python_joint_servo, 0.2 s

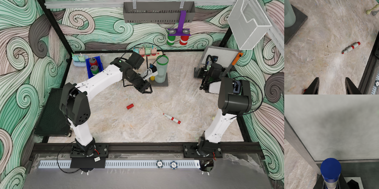R joints -11 109 50 36 -1 5, 499 -396 100, 91 -16 -38, -20 -98 -8, 17. L joints -38 104 90 -53 27 11, 288 -18 172, -1 -58 -81, -81 -47 34, 41. Camera -157 2 876, 51 2 -86, 0 -100 -2
right.servo_j([-0.193, 1.901, 0.875, 0.628, -0.010, 0.079])
right.gripper.move(0.017)
left.servo_j([-0.664, 1.817, 1.574, -0.918, 0.477, 0.194])
left.gripper.move(0.041)

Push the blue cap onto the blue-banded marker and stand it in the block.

right.servo_j([-0.179, 1.904, 0.873, 0.622, 0.003, 0.034])
right.gripper.move(0.000)
left.gripper.move(0.042)
